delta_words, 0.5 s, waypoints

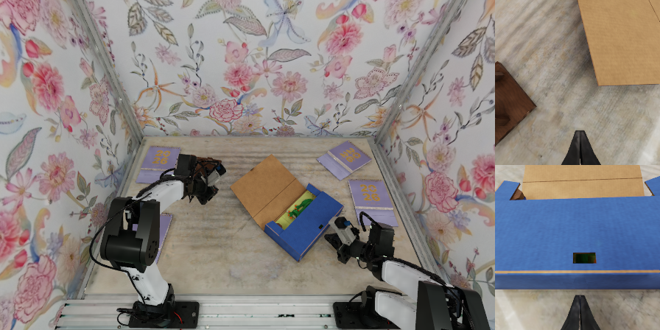R 288 840 367, -61 53 59, 71 3 71, 0. L -115 796 536, 49 76 42, 57 9 -82, 0. Camera 878, 1 77 64, 100 -1 0

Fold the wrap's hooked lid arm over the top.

R up 10 away 6 tipaway 3 L right 19 down 59 away 10 cw 5 tipright 7
